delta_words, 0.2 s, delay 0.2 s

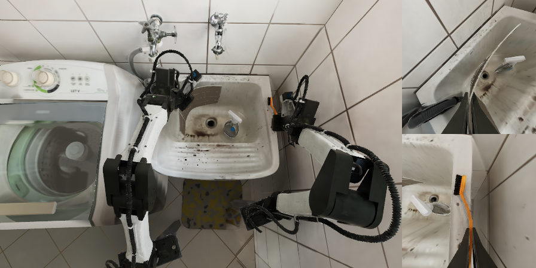R 326 726 317, 0 82 58, 100 -3 4, 5. L -47 659 399, 41 71 58, 67 19 -72, 6. Camera 1038, 0 95 32, 100 0 0

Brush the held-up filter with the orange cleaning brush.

R left 8 down 15 near 11 tipnear 1 ccw 1 tipleft 2 close 5 L right 9 down 70 away 31 tipnear 8 tipleft 1 close 6
